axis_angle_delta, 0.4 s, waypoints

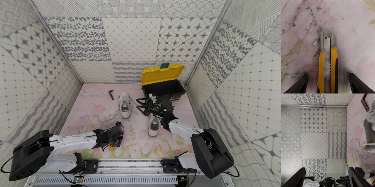R 318 -52 246, 38 92 -2, -2 -1 -100, 78. L 167 113 14, 31 -12 -94, -34 -94 0, 73. Camera -43 -61 800, 63 -1 -78, 0 -100 1

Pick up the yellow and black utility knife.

right position: 0.0 0.0 0.0
left position: 0.0 0.0 -0.2; rotation: 0.84 0.21 -0.51 0.3; gripper: 3.3
